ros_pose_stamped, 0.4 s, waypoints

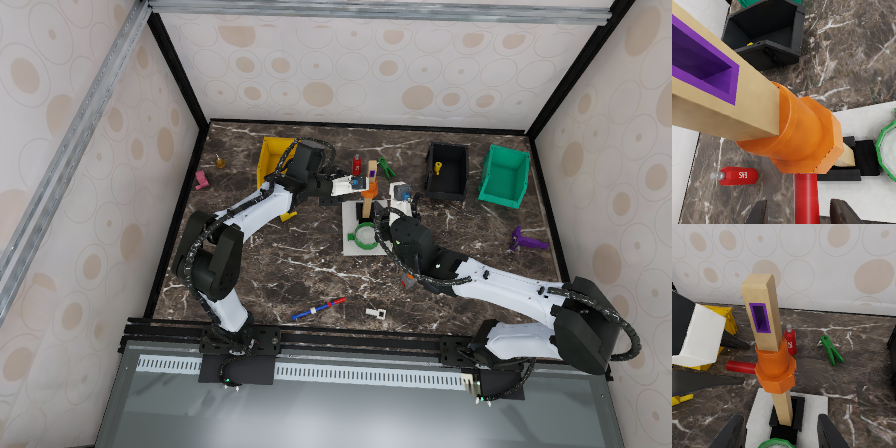R 300 -45 225, 92 28 -29, 26 -96 -9, 41. L 379 38 170, 37 -71 -60, -88 -6 -47, 37. Camera -156 48 978, 46 3 -89, 5 -100 0
right_pose: {position: {x: 0.2996, y: -0.0450, z: 0.2249}, orientation: {x: -0.798, y: -0.081, z: -0.586, w: 0.115}}
right_gripper: {position: 0.0411}
left_pose: {position: {x: 0.3785, y: 0.0381, z: 0.1700}, orientation: {x: 0.583, y: -0.677, z: 0.438, w: 0.103}}
left_gripper: {position: 0.0367}

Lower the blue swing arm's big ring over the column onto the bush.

right_pose: {position: {x: 0.2817, y: -0.1095, z: 0.1929}, orientation: {x: -0.833, y: 0.077, z: -0.545, w: 0.054}}
right_gripper: {position: 0.0402}
left_pose: {position: {x: 0.3656, y: 0.0527, z: 0.1752}, orientation: {x: 0.584, y: -0.681, z: 0.429, w: 0.105}}
left_gripper: {position: 0.0374}
